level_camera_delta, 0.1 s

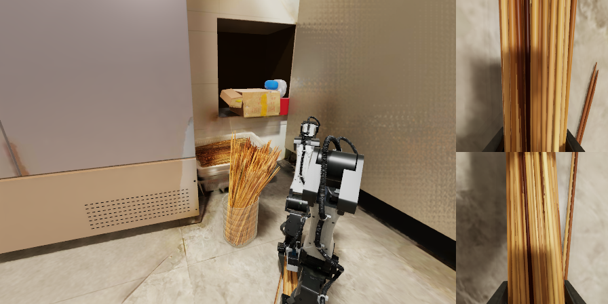R 218 648 524, -13 86 -50, -96 2 29, 47. L 169 659 342, -27 94 -21, -94 -21 26, 47. Camera 681, 0 35 94, 100 0 0

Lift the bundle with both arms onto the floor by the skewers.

R504509513505499500514 L494498507503502501513
